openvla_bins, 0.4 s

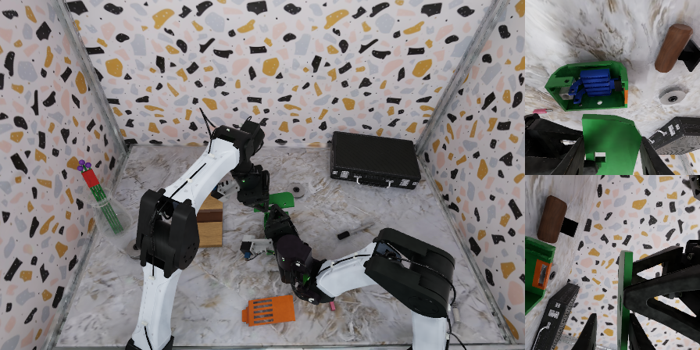R 37 104 848, -18 -69 71, -36 -62 -70, 28. L 5 72 862, 33 61 71, -1 -76 65, 51. Camera 848, 3 -66 -75

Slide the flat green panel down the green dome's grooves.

128 128 128 128 128 128 73 128 128 128 128 128 128 29
